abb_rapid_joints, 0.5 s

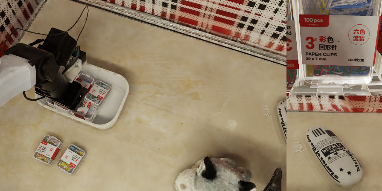R joints 3 90 15 63 4 -2, 378 -303 110, 98 -4 -22, -3 -100 5, 90. L joints -1 113 84 -53 -1 4, 397 305 52, 12 1 -99, -9 -100 -2, 68. Camera 169 -13 787, 38 16 -91, 36 -93 -1
T_ROB_R: MoveAbsJ [2.5,89.9,15.2,62.7,4.2,-1.5], vmax, fine, tool0;
T_ROB_R: g_MoveTo 90.4;
T_ROB_L: MoveAbsJ [-0.7,113.4,83.6,-52.9,-1.4,4.4], vmax, fine, tool0;
T_ROB_L: g_MoveTo 68.4;

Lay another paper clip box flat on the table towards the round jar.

T_ROB_L: MoveAbsJ [-0.7,112.6,84.3,-56.0,-1.9,4.9], vmax, fine, tool0;
T_ROB_L: g_MoveTo 27.9;
